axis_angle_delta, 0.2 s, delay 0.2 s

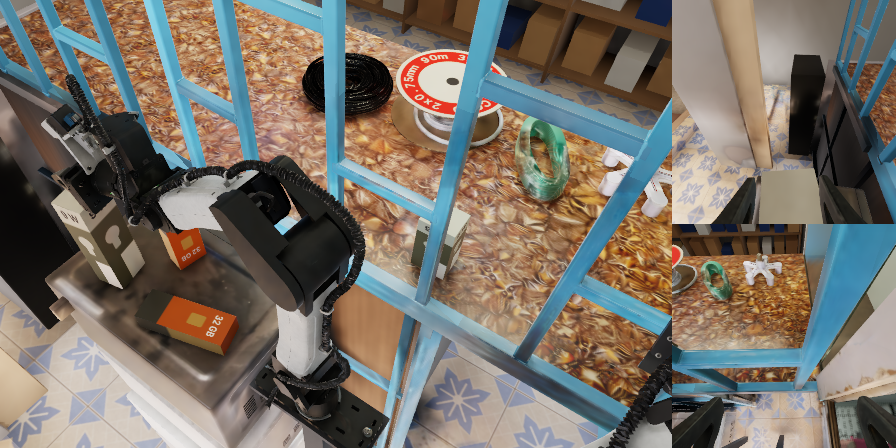R 188 -218 325, 83 -2 -55, -2 -100 0, 94. L 15 642 254, -12 96 -25, 99 12 1, 46. Camera -231 -22 828, 52 36 -78, 57 -82 0

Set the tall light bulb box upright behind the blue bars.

right position: 0.0 0.0 0.0
left position: 0.6 -3.6 -3.9; rotation: -0.76 -0.11 0.64 4.6; gripper: 9.4
